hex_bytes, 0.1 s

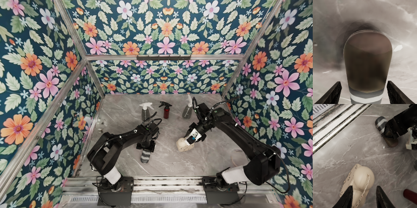R 182 705 316, -53 83 -16, -65 -28 71, 34. L -70 867 316, 0 100 -1, 98 0 -21, 70. Camera 903, 0 77 64, 100 0 0

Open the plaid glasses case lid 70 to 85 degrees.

8788528607EE7D1735CA38008008008008008003DA
